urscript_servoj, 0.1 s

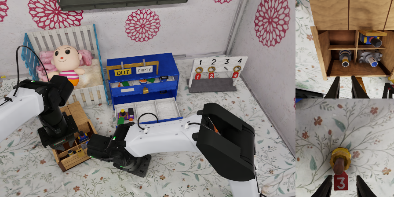R joints 62 113 78 -57 19 93, 212 -22 34, 28 -18 -94, -51 -86 1, 42. L joints -21 99 77 -68 1 -42, 285 191 102, 0 0 -100, 36 -93 0, 21. Camera -119 2 745, 65 -12 -76, -18 -98 0
servoj([1.0828, 1.9753, 1.3532, -0.9892, 0.3310, 1.6235]) # right
rq_move(137) # right
servoj([-0.3598, 1.7315, 1.3381, -1.1945, 0.0141, -0.7410]) # left
rq_move(197) # left

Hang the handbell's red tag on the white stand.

servoj([1.0819, 1.9750, 1.3520, -0.9706, 0.3354, 1.6102]) # right
rq_move(134) # right
